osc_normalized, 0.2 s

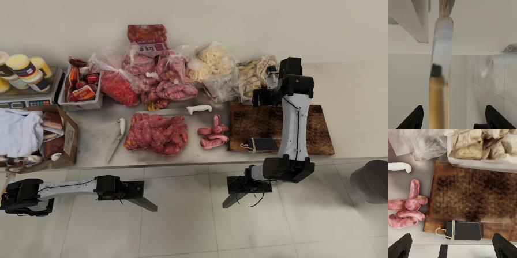R 277 -353 304, 47 -1 -88, 1 -100 1, 95. L 9 904 -75, 38 91 -18, 1 -19 -98, 70. Camera -190 -36 915, 49 -2 -87, -4 -100 -1

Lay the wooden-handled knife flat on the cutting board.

[0.000, 0.000, 0.000, 0.000, 0.000, 0.000, -1.00, 0.027, 0.101, -0.011, 0.062, 0.014, -0.004, -0.48]
